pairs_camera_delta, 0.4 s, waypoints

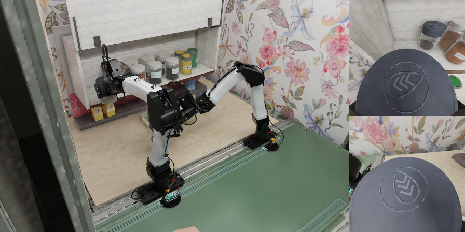R -61 72 1239, -81 58 -8, -42 -49 77, 84. L -311 -123 1235, -47 3 88, 84 -29 46, 85. Camera 866, 0 -84 -54

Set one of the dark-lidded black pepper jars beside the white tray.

R: position x=-68 y=-23 z=+36 rotation rx=-0.6 ry=+25.3 rz=+17.7 grip=-19 | L: position x=+0 y=+0 z=+0 grip=-20
